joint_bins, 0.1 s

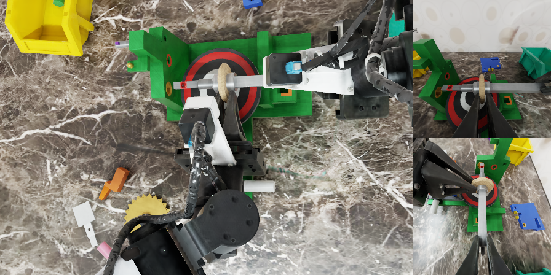R joints 8 117 93 -52 -45 -81, 413 -128 118, 8 72 -69, 99 2 13, 14. L joints -57 116 64 20 -53 -26, 385 -20 109, 96 2 -29, 2 -100 -1, 12. Camera 299 -189 692, 7 32 -95, 3 -95 -32

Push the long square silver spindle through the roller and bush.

128 128 128 128 128 128 0 127 130 130 127 127 128 32
